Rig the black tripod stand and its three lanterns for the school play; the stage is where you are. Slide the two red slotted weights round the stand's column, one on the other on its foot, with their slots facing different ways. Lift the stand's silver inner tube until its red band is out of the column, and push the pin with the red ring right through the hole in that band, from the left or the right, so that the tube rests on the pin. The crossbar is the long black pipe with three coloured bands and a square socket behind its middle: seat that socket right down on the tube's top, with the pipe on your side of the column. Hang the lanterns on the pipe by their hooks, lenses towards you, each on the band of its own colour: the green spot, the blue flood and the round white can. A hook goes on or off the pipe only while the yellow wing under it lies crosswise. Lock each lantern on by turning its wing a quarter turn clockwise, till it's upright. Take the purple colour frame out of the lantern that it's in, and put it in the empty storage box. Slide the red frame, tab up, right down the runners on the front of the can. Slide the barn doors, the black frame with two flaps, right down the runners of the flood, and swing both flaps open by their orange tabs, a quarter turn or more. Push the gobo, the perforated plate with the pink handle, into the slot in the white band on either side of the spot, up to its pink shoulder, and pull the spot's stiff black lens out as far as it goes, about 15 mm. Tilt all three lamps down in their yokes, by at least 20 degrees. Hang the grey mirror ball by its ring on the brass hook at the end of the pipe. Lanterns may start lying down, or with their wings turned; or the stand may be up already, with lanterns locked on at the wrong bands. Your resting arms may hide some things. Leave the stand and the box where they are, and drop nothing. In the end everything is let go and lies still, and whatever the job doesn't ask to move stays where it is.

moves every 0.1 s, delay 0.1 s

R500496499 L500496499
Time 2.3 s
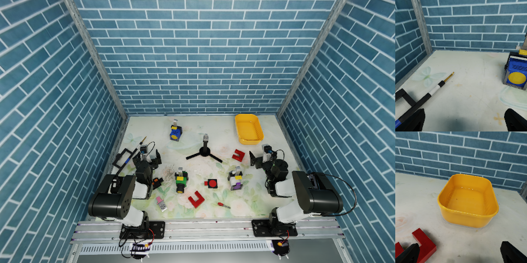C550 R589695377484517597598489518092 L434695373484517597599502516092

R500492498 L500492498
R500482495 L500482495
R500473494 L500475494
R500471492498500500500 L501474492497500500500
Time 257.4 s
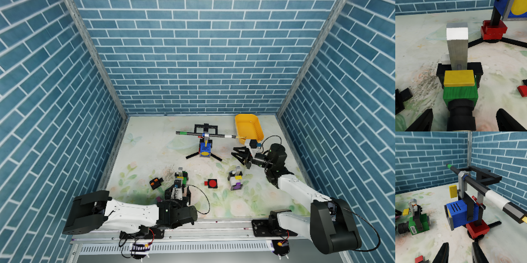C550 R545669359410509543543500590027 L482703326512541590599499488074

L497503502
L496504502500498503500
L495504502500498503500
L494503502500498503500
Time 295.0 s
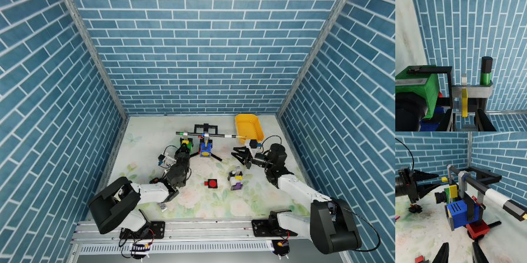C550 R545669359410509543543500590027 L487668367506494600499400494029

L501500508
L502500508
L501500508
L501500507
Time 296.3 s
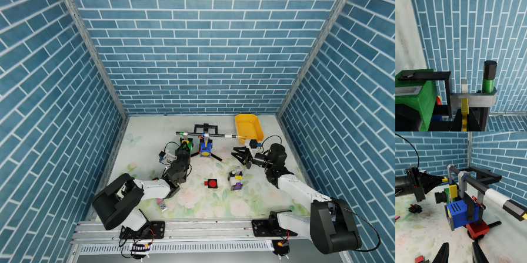C550 R545669359410509543543500590027 L488667371506494600499400494007

L500501500500500500494
L500501500500500500494
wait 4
L497500500
L494500500
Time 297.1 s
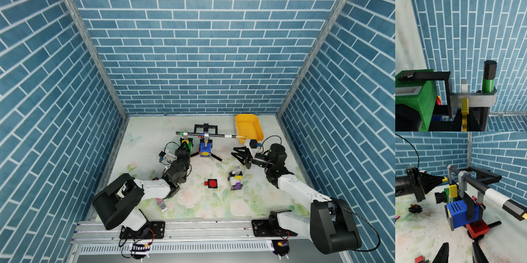C550 R545669359410509543543500590027 L488668371506494600499400494007

L491499500
L489499500
L490500499
L490500498
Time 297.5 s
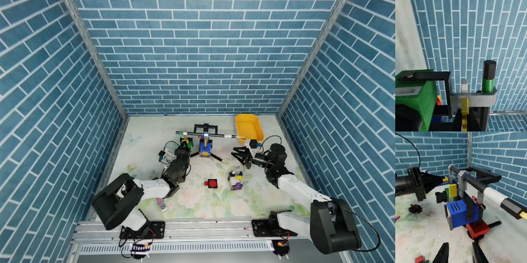C550 R545669359410509543543500590027 L487667372508494599499400494007

L491500498
L490500498
L490500498
L490500498
L490500498
L490500498
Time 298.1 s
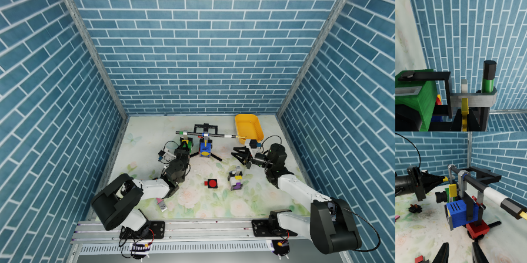C550 R545669359410509543543500590027 L487668372509494599499400494007

L492500498
L494499498
L497499499
L497499499
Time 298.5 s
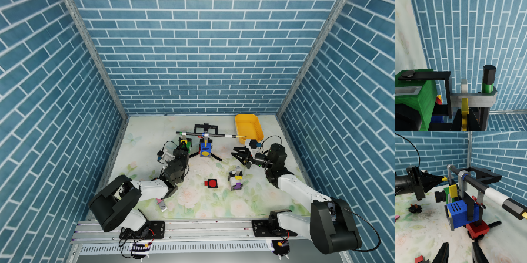C550 R545669359410509543543500590027 L486668371508494599499400494007

L497499499
L497499499
L497499499
L497499499
L497499499
L497499499
L497499499
L498499500
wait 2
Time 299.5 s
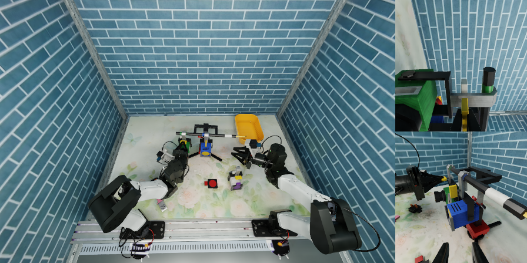C550 R545669359410509543543500590027 L485668371507494600499400494007

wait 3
L501499500501500503494
L501499500501500507494
L501499500502500515494
L501500500502500522494
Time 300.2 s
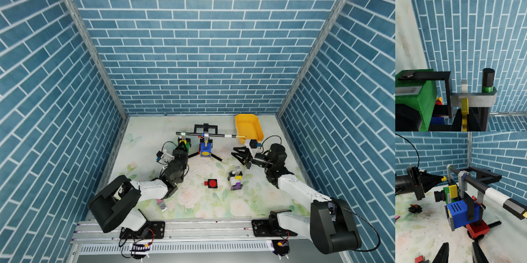C550 R545669359410509543543500590027 L485668371506494600502400494007

L502500500502500527494
L502500500503500530494
L502500500503500532494
L502500500503499533494
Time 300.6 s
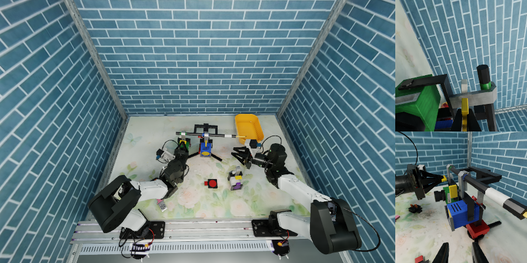C550 R545669359410509543543500590027 L485668371507494600524403493007

L502500500503499533494
L502500500503499533494
L502501500503500533494
L503501500502500534494
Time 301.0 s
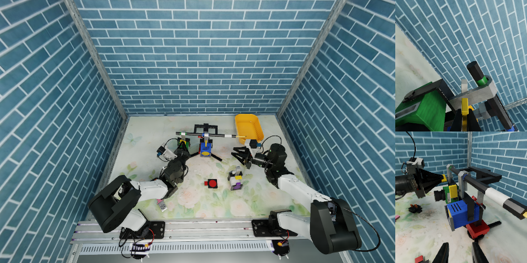C550 R545669359410509543543500590027 L485668371507494600551414491007

L503501500502500534494
L503501500502500534494
L503501500502500534494
L503501500502500534494
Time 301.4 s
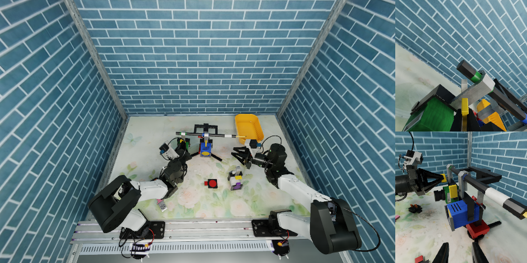C550 R545669359410509543543500590027 L485669371508494600573433490007

L503502500502500534494
L503502500502500534494
L503502500502500534494
L503502500502500534494
